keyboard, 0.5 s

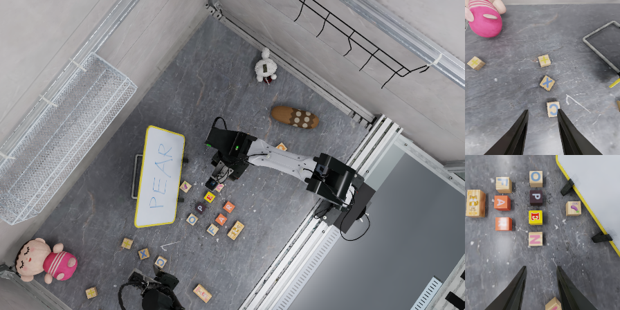R -30 1140 29, -30 87 -39, -79 0 62, 45. L -254 1129 -291, -52 76 40, 61 0 80, 45. Camera 1210, 0 100 8, 100 0 0

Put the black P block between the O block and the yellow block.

R> d17 w21 L> x1
